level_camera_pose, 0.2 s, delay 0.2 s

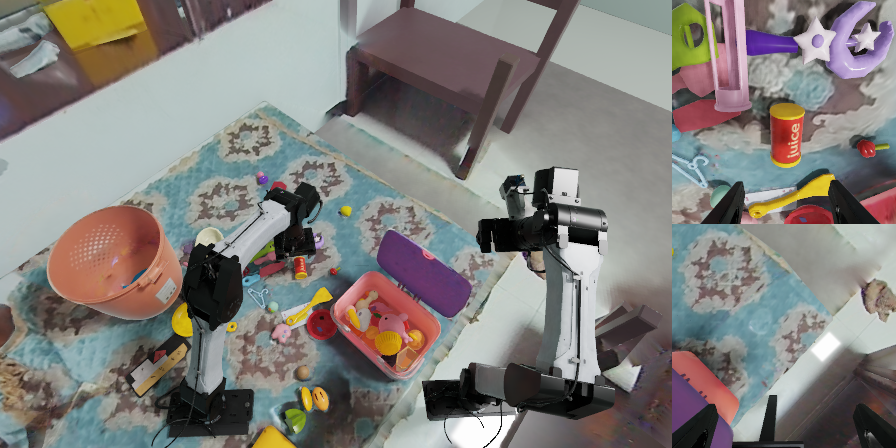R 349 669 397, -1 89 45, 100 -1 3, 95. L -118 890 470, 0 100 -1, 99 0 17, 60. Camera 979, -1 84 54, 100 1 0
R587667349499589545600499503095 L471722368500600499599500517060

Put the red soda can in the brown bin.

L473734371503600505598496517059
